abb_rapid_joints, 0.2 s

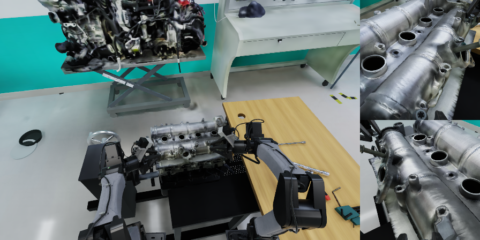R joints -4 87 58 -32 -68 -53, 327 -93 210, 25 92 -31, 95 -29 -10, 22. L joints 15 67 42 -22 64 39, 294 158 211, 53 -78 -34, -81 -58 8, 23. Camera -111 52 871, 68 0 -74, -2 -100 -2
T_ROB_R: MoveAbsJ [-4.0,86.6,58.1,-31.7,-68.0,-53.2], vmax, fine, tool0;
T_ROB_R: g_MoveTo 22.4;
T_ROB_L: MoveAbsJ [15.3,66.6,41.9,-21.8,63.7,39.4], vmax, fine, tool0;
T_ROB_L: g_MoveTo 23.2;

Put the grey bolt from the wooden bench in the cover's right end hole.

T_ROB_R: MoveAbsJ [-4.0,86.8,59.5,-31.9,-67.7,-53.5], vmax, fine, tool0;
T_ROB_R: g_MoveTo 22.8;
T_ROB_L: MoveAbsJ [15.7,66.1,43.0,-22.4,63.7,40.3], vmax, fine, tool0;
